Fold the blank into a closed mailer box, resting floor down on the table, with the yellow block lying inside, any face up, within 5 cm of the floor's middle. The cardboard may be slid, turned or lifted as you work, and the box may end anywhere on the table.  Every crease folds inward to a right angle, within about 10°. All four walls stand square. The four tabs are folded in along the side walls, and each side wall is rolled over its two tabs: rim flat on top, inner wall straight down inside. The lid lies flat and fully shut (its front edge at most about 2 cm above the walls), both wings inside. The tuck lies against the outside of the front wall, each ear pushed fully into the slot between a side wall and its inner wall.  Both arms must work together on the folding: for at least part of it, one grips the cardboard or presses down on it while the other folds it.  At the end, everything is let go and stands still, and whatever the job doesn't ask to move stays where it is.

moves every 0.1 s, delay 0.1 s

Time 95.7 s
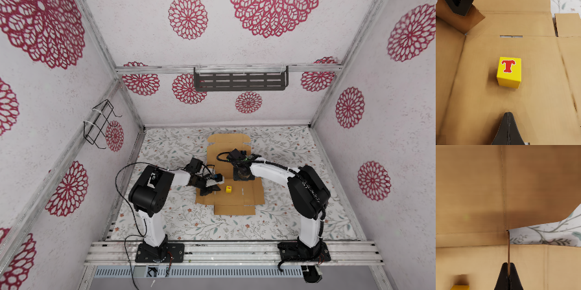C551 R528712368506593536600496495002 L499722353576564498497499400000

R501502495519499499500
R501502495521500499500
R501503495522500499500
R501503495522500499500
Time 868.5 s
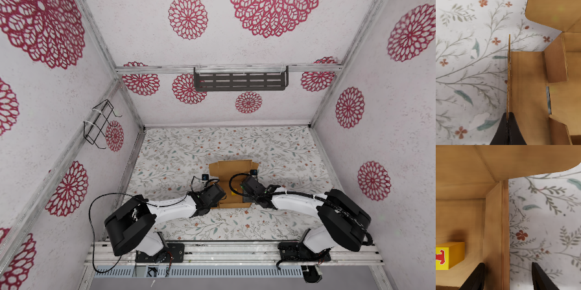C551 R535716346491586551600510502050 L483716344502580559600497500002

R502501500
R502501500
R502501500
R502501500
R502501500
R502501500
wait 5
R497499500500500497495
R494499500500500495495
R494498500501500496492
R494498500501500497492
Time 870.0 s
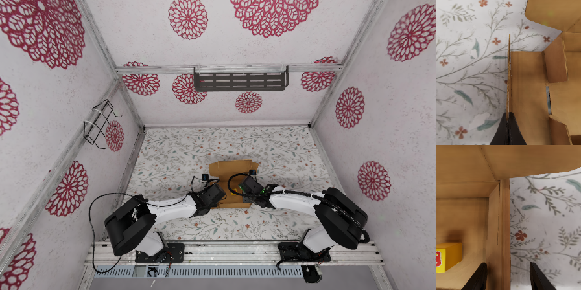C551 R534717347494586550600505502045 L483716344502580559600497500002

R496498499501501497492
R495499500500501497492
R494499500500501498492
R497500500500502499492
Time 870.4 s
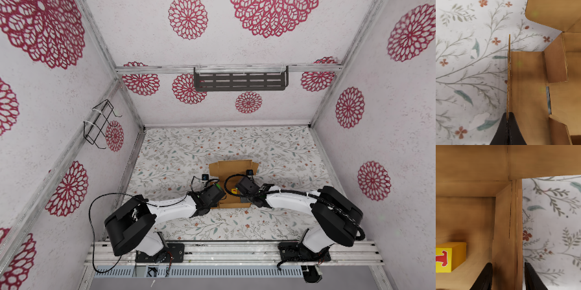C551 R533716347497586551600501504034 L483716344502580559600497500002

R498500500500502499492
R499500499501502499492
R499500500501502499495
R499500500501502499494
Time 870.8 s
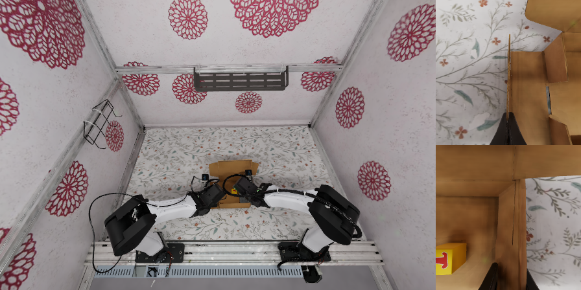C551 R533717347499586551600499503023 L483716344502580559600497500002

R499500500
R499500500
R499500500500501500500
hold
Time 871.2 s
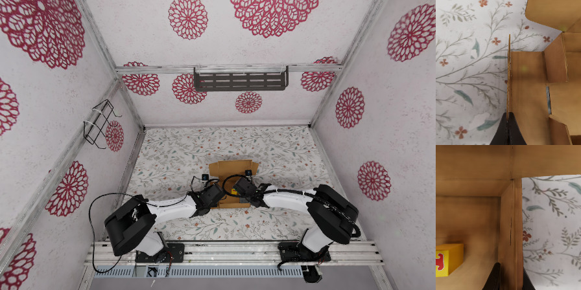C551 R533717347501586551600497503018 L483716344502580559600497500002

R499500500
R500500499
hold
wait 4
R500500500500501501495
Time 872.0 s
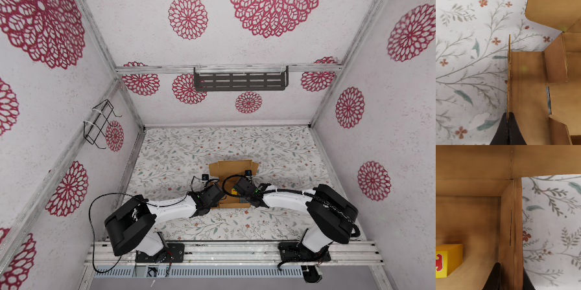C551 R533717347502586551600496503018 L483716344502580559600497500002

R500500500500501501495
R500500500500500501494
hold
R500500500
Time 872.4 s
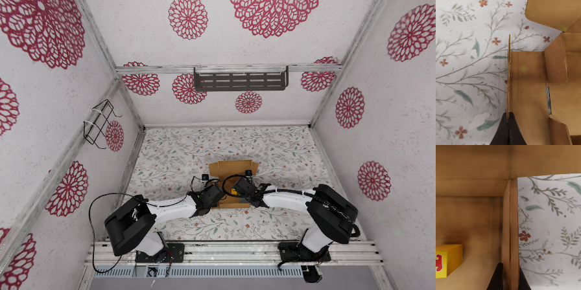C551 R533717347502586551600497502012 L483716344502580560600497500002

R501500500
R501501500
hold
hold
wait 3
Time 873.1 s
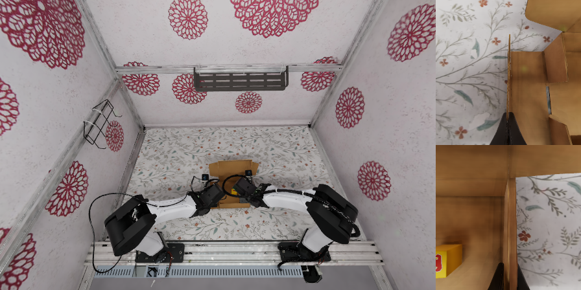C551 R533717347502586551600497502011 L483716344502580560600497500002

hold
hold
R499498499
R498498499
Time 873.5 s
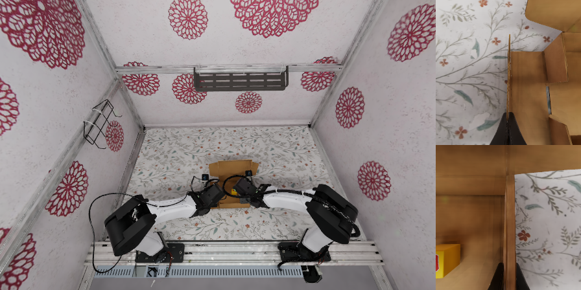C551 R533718346502586551600497502011 L483716344502580560600497500002

R499498499
hold
hold
hold
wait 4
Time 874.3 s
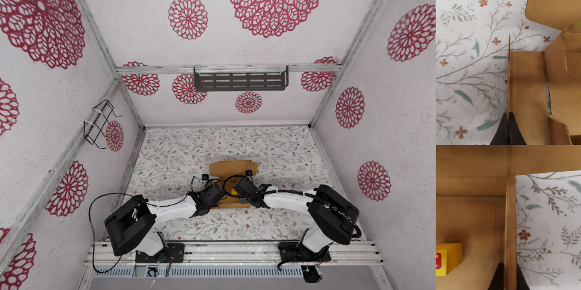C551 R533717346501586551600497503011 L483716344502580560600497500002

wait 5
R501500500500501500519
R501500500500501500519
R501492495502500500511
R502483489504500500500
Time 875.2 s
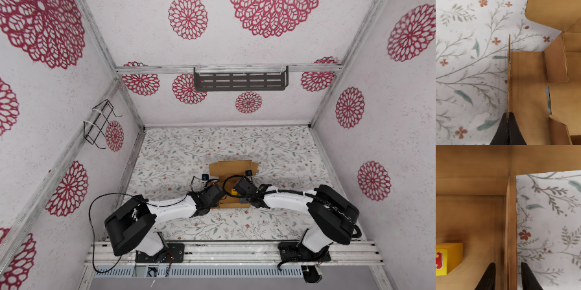C551 R533717346501586551600498503029 L483716344502580560600497500002

R504472483507501502500
R504467480508502502500
R507476485506504501500
R507484488502505504500
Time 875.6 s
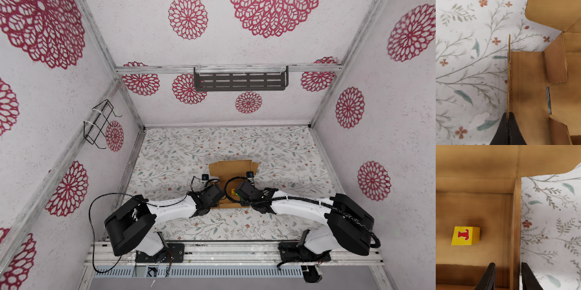C551 R532708341494582556600503506029 L483716344502580560600497500002

R506489489499505507500
R503489487497504510500
R499488486497502511500
R497491487496501510500
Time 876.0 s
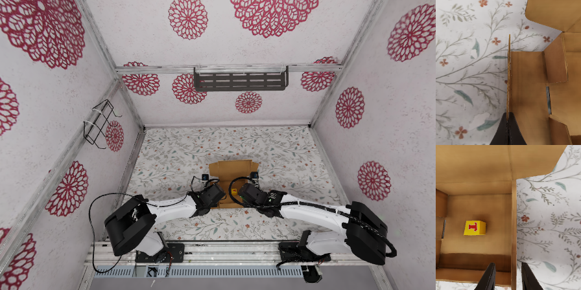C551 R533702338489581558599511503029 L483716344502580560600497500002

R497498490498494506506
R497502493500488503506
R497503495502482502500
R493499499505479502500
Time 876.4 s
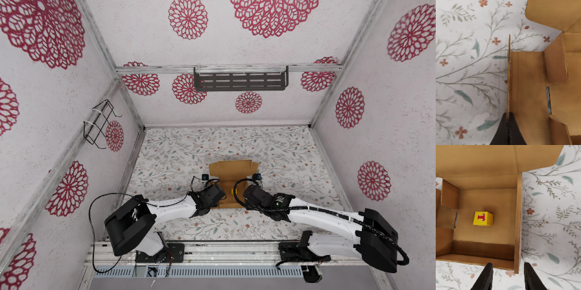C551 R533701334480581555598517510034 L483716344502580560600497500002

R491496502507477503500
R488495502507476504500
R488495502507475504500
R487494502508475504500
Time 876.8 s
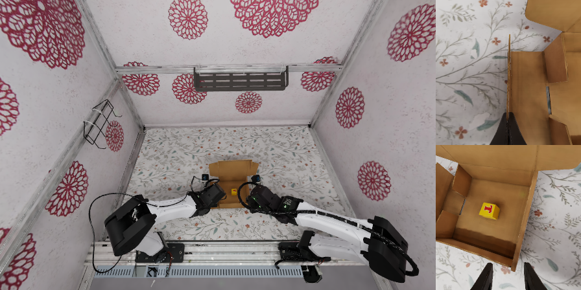C551 R533702333468579553594518530034 L483716344502580560600497500002

R487494501508474504500
R487494500508474504500
R487494500508474504500
R487493500509473504500
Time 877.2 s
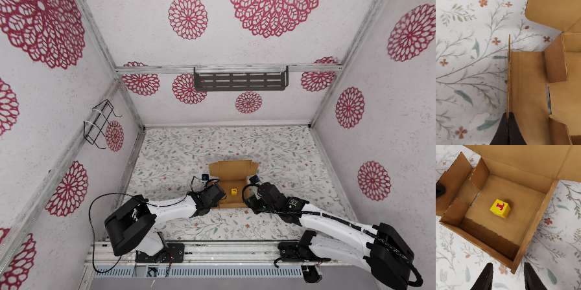C551 R532702333456575549585517550034 L483716344502580560600497500002

R487493499509473505500
R487492499509473505500
R487492498509473505500
R487492498509472505500
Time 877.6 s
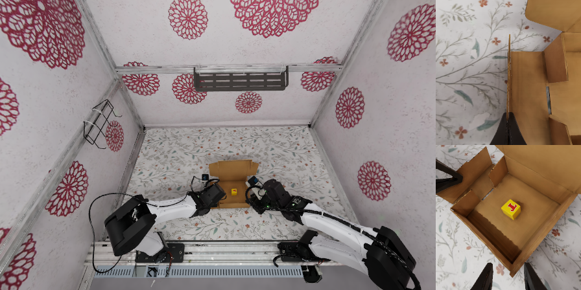C551 R532702333444572542571515569034 L483716344502580560600497500002

R488494497508472505500
R488496496507472505500
R488495495507472505500
R488492496508472506500
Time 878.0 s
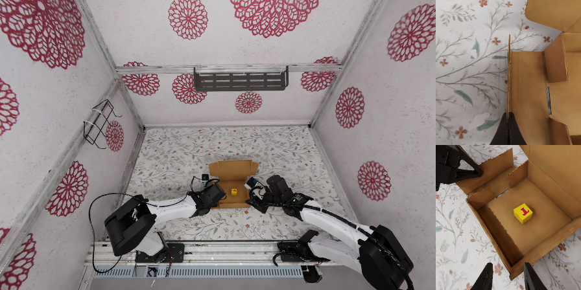C551 R531702332435569531553512584034 L483716344502580560600497500002

R488490497509472506500
R488487498509472506500
R488488497509472506500
R490490496507472506500
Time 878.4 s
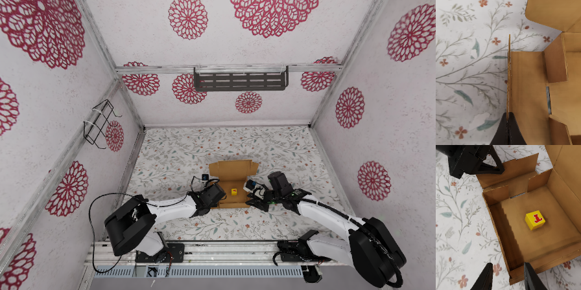C551 R529702332427566519531507595034 L483716344502580560600497500002

R492492495506473506500
R493492494506473505500
R494493493504480505500
R495493494502486504500
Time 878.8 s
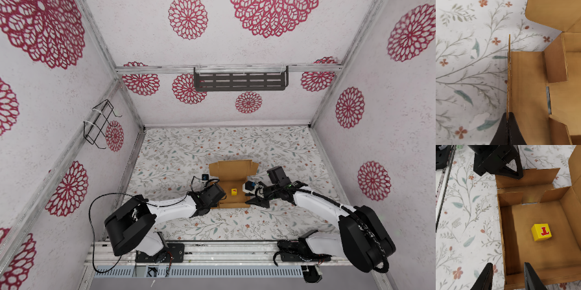C551 R528701332423564506508500600034 L483716344502580560600497500002

R496495494499492504500
R496495497498495503500
R496495499498497503500
R497495500497498503500
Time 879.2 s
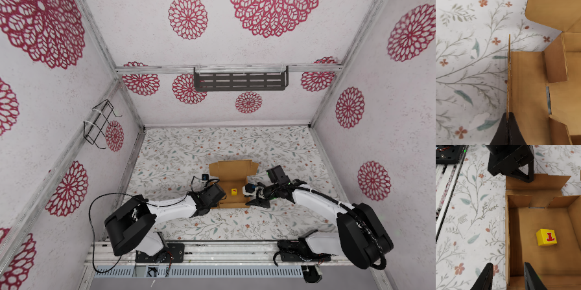C551 R528701330422563501500498600034 L483716344502580560600497500002

R496494501497499503500
R496495501497499503500
R496494501497499503500
R496494501497499503500
R496494501497499503500
R496494501497499503500
R496495501497499503500
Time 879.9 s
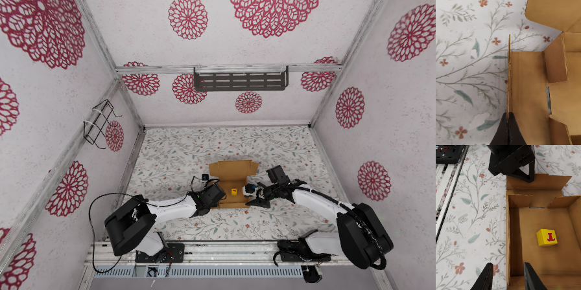C551 R528701330422563501499497600034 L483716344502580560600497500002

R497496501497499503500
R499498500498499502500
hold
hold
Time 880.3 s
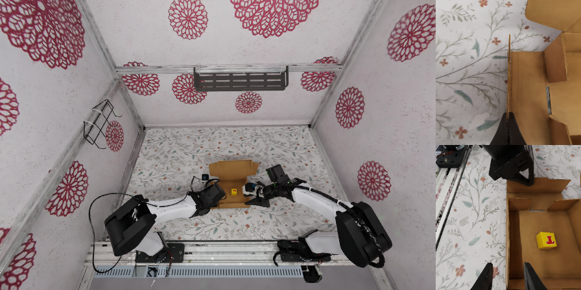C551 R527700330421561500499499600034 L483716344502580560600497500002

hold
hold
hold
hold
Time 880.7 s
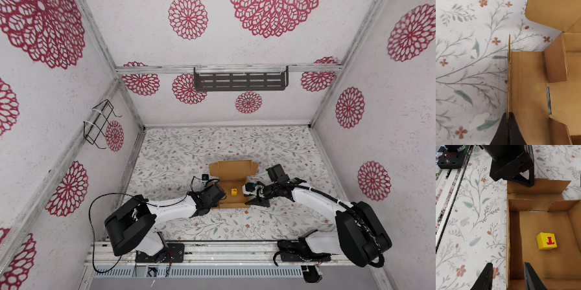C551 R527700330421561499498499600034 L483716344502580560600497500002

hold
hold
hold
R496507500500501496495
R492514500500501493495
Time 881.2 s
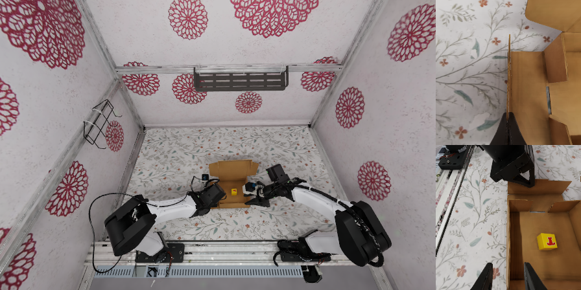C551 R527700330420561499498500600034 L483716344502580560600497500002

R489520500501501490500
R488522502502501488500
R492516505503503491500
R493513508504504494495
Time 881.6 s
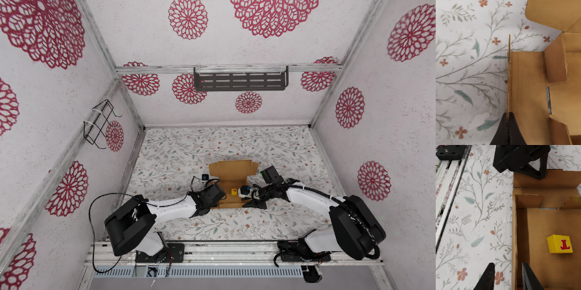C551 R524705328425567495496503600030 L483716344502580560600497500002

R494512508504504496495
R494513506503503497500
R494514503502502498500
R495514502502502498500
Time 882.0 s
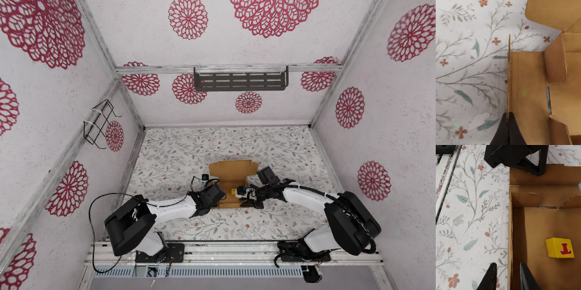C551 R522708330427569497497501600026 L483716344502580560600497500002

R496514501502502498500
R497515499501502498500
R498514499501502498500
R499511499501502498495
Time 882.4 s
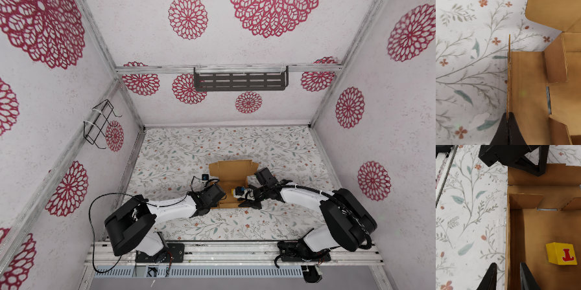C551 R520710330427568497497500600026 L483716344502580560600497500002

R500509499501502497495
R501508499501502497492
R502508498501502497494
R502508498501502497500
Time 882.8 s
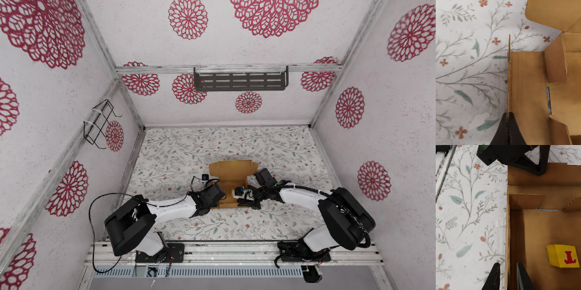C551 R520710330427568498497500600018 L483716344502580560600497500002

R502508498501502498500
R502508497501502498495
R502508497501502498495
R502507498501502498494
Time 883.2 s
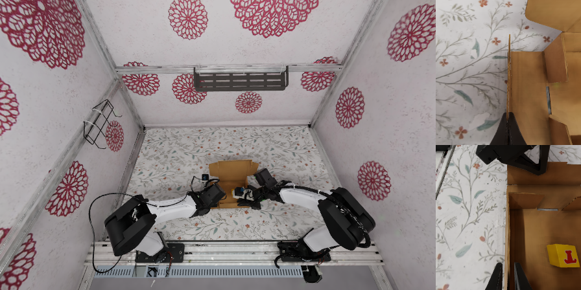C551 R520711330427568498497500600013 L483716344502580560600497500002

R501506498501502498495
R501506498501502498495
R502507498501502497495
R502506498501502497500
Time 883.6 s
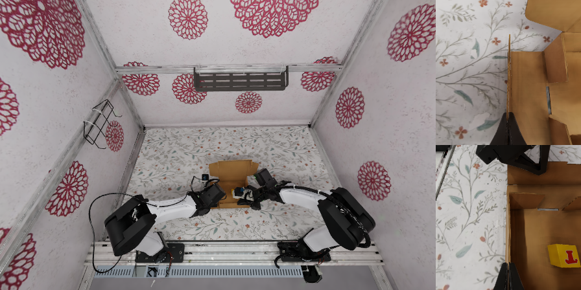C551 R520711330427568498498500600003 L483716344502580560600497500002

R502506498501501498500
R502507498501501497500
R502506498501501497500
R502506498501501498506
R502506498501501498500
R502506498501501497500
R502506498501501497500
R502507498501501497500
R502506498501501498500
R502506498501501498500
R502506498501501497500
R502506498501501497500
R502507498502501497500
R502506498502501498500
R502506498502501498500
R502506498501501498500
R502506498502501497500
R502506498502501497500
R502504499502501497500
R502500499502501498500
R502499499502501498500
R502499499502501497514
R502499499502501497512
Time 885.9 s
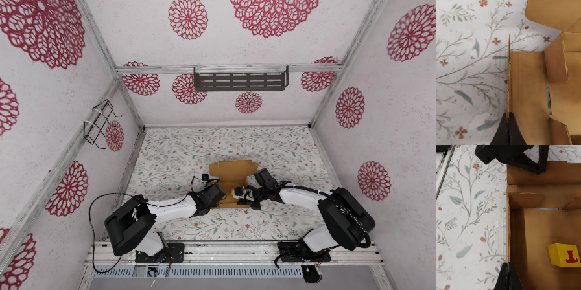C551 R520711330427568498498501600004 L484716344502580560600497500002

R502499500502501498507
R501498501503501499500
R500498501503501499500
R500498501503501499500
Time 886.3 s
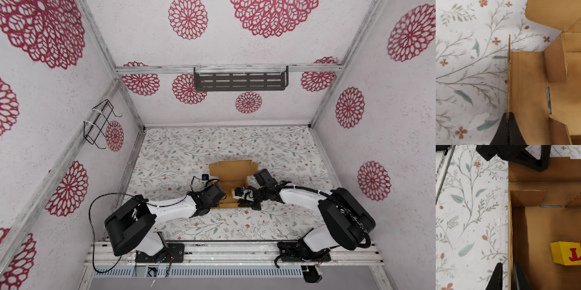C551 R520711329428569497498502600014 L484716344502580560600497500002

R500498502503501499500
R500498502503501499500
R500498501503501499500
R500499501503501499500
R500500501503501499500
R500500501503501499500
R500501501503501499500
R500501501503501499500
R500502501503501499500
R500503501503501499500
R500503501503501499500
R501503500503501499500
R501504500503501499500
R501504500503501498500
R501504500502501498500
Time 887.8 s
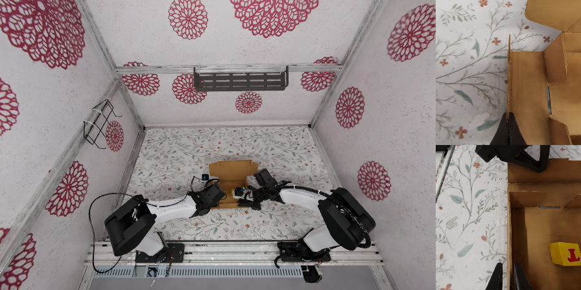C551 R520711330427569498498502600014 L484716344502580560600497500002

R501504499
R501504499
R501504499
R501504499
R501504499
R502504499
R502503500
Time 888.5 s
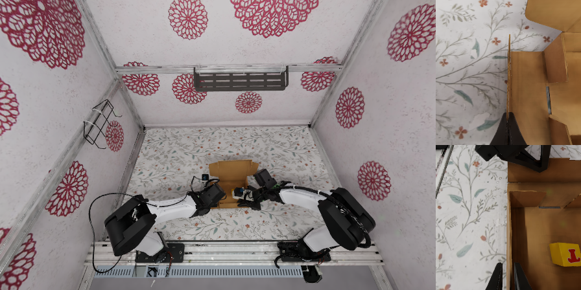C551 R520711329428570498498501600014 L484716344502580560600497500002

hold
hold
hold
R500500500501500501495
R500500500501500501495
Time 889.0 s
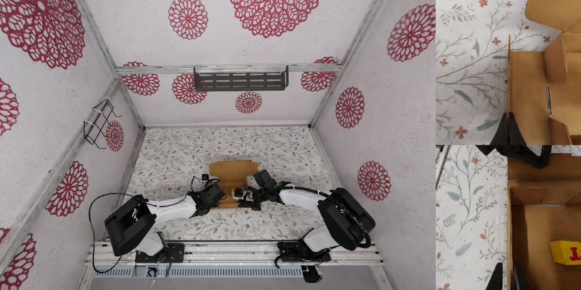C551 R520712329429570499499500600013 L484716344502580560600497500002

R500500500501500500495
R500499500501500500495
R500499500501500500495
hold
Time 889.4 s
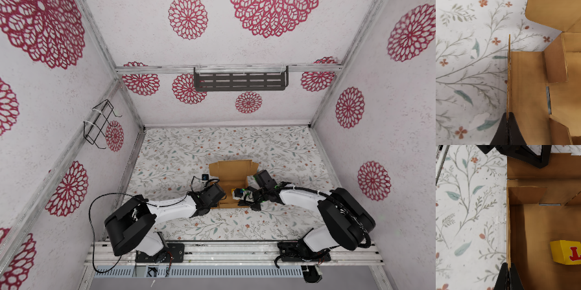C551 R520712329429570499499500600003 L483716344502580560600497500002

hold
hold
hold
R500499501501500500506
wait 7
R500500501 L500500500499500502500
R500500500 L501499501498500504500
L502497501498500506500
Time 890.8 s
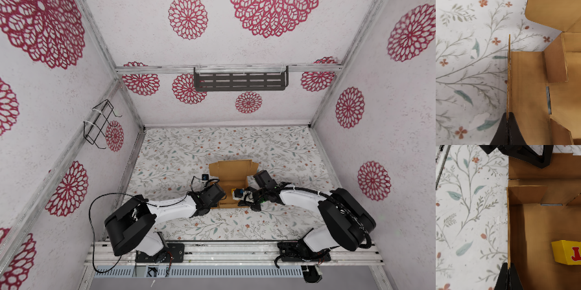C551 R520712329429570499498500600002 L484716344502580559600498500002

L502496501499499507500
L501495500499499508500
R499501498 L501494500500499507500
R499501498 L501493500500499507500
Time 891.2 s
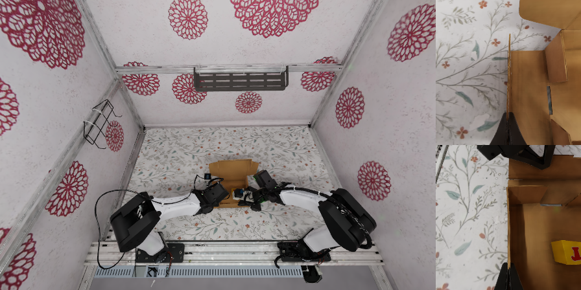C551 R521712329429571500499499600002 L484716344496581559600505500002

L501492500500499507500
L502491500500499507500
R500501498 L502490500501499507500
L502489500501499507500
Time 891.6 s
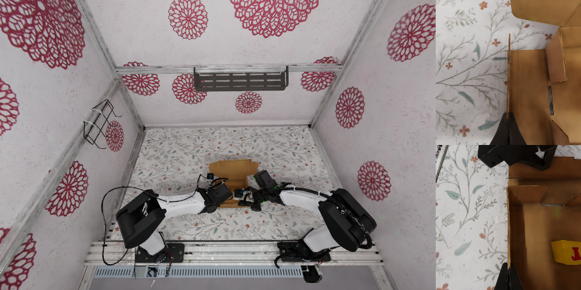C551 R521712329429570500499499600002 L485716344491581558599512499002

L502488500501499507500
L502488500501499505500
L502489500
L502489501
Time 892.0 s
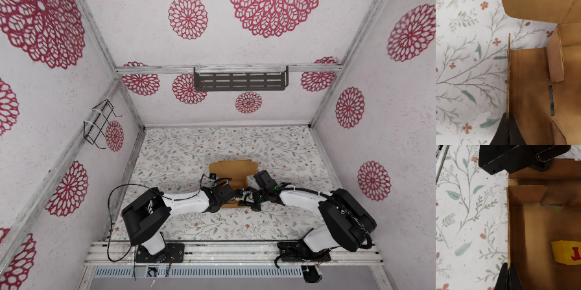C551 R520712329429570500498499600002 L485716344486581557598518499002

L502489501
L502489502
L502489502
L502489502
L502489502
L502489502
L502489502
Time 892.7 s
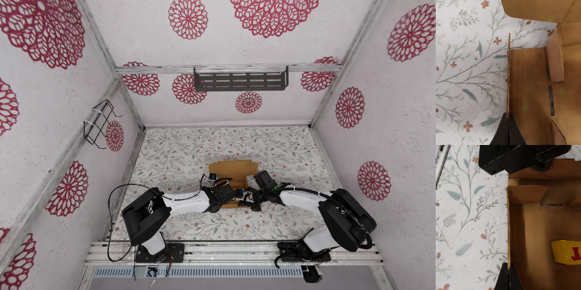C551 R520712329429570499498499600002 L485715344485581556598518500002

L503491503
L503493503
L502493503
L503494503
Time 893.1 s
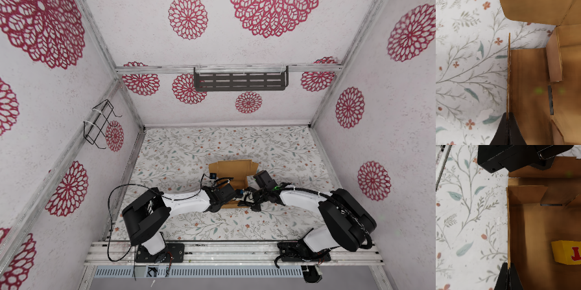C551 R520712329428570499498499600002 L485714343484581556598519500002

L503494503
L503494503
L503494503
L503494503
L503494503
L502494504
L502495504
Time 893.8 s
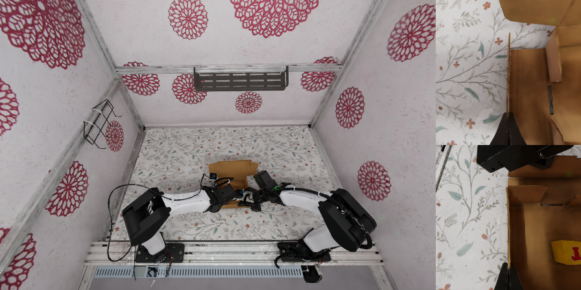C551 R520712329429570499498499600002 L485714343484581556598520500002

L502495504
L502495504
L502495504
L502495504502500498500
R500500500 L502494504502500498500
L502494504502500497500
L502493503502500497500
L502493503502500497500
L502494503502500497500
L502495503502500498500
L502495503
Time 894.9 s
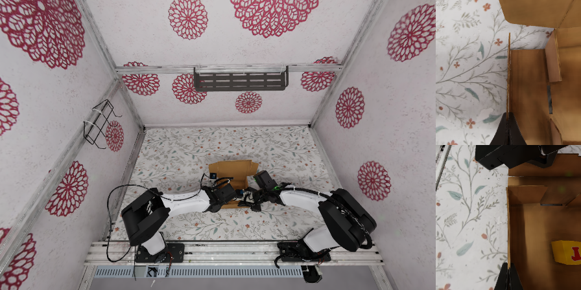C551 R520712329429570499498499600002 L485714343484581557598519500002

L502495503
L502495503
L502495503
L502495503
L502495503
L502496503
L501497503
L500499502
L500499502
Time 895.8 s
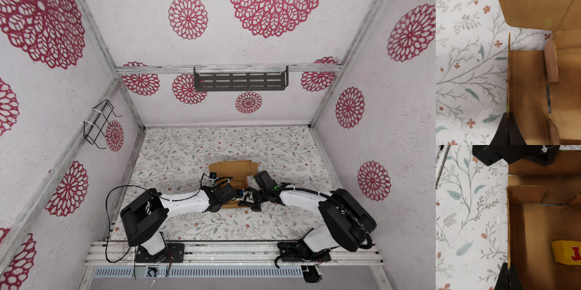C551 R520713329429570499498499600002 L485713343485581557598518500002

L500499502
L500499502
L500499502
L500499502
L500499502
L500499502
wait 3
R500500500 L500499501501500499524
L501499501501500499524
L501501501500500495531
L500503500500500492517
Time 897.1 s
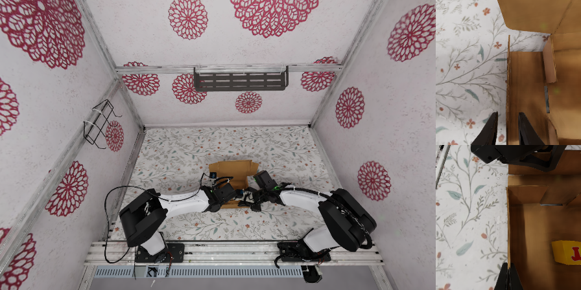C551 R520713329429570499498499600002 L486712344486580558599517500029

L500505499499500489509
L498509497497500488500
L499512497496500487500
L500513497496500486500
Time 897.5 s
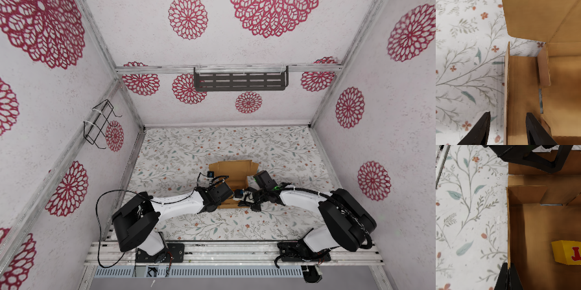C551 R520713329429570499498499600002 L486710344495580559600507500042

L501511497496501485516
L503509498496501484516
L505507498496502484509
L506507497496502484500
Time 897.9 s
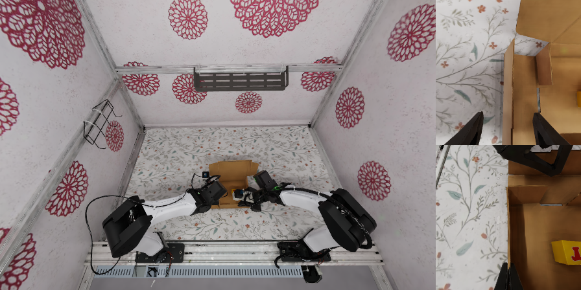C551 R520713329429570499498499600002 L485711344505581558600493501057

L505507497496502484500
L505507496496502484500
L505507497496502484500
L506506497496503484500
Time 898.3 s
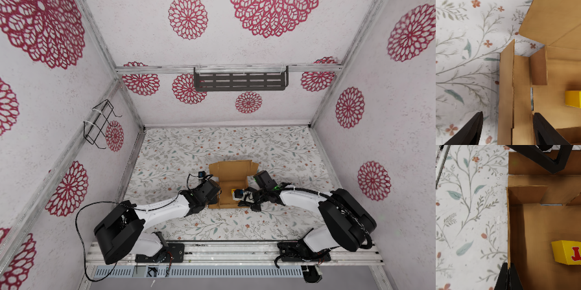C551 R520713329429570499498499600002 L486711344517581557598479501057

L506506497496503483520
L507506497496503482520
L508506497496504482511
L508505497497504481500
